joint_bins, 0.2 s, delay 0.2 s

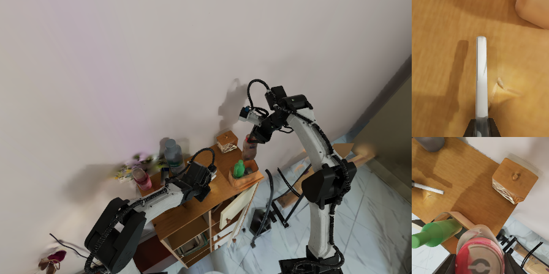R joints 9 124 135 -82 -24 -45, 451 -165 231, 22 46 -86, 86 -51 -5, 44. L joints -38 102 60 -16 -1 10, 335 52 52, 42 -31 -85, -72 -68 -11, 10. Camera -47 47 866, 63 -3 -78, -8 -100 -3

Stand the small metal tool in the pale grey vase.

129 114 95 147 127 124 0 127 127 137 111 123 141 0
